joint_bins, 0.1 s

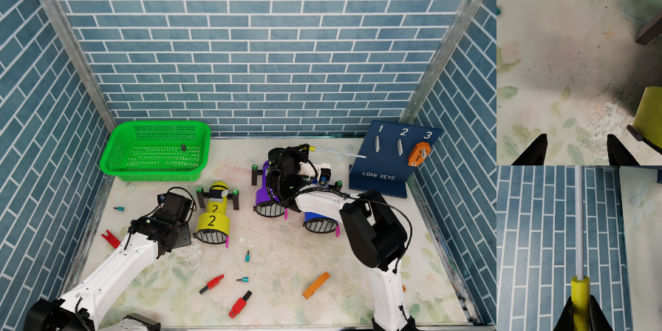R joints 34 123 82 27 67 99, 521 -144 188, 82 -56 -11, -12 1 -99, 15. L joints -19 71 46 -44 -17 -31, 264 266 99, 42 18 -89, 27 -96 -6, 56. Camera -106 45 886, 63 0 -78, -1 -100 0

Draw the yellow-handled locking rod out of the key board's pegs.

124 121 127 106 121 133 0 132 127 125 132 126 128 150
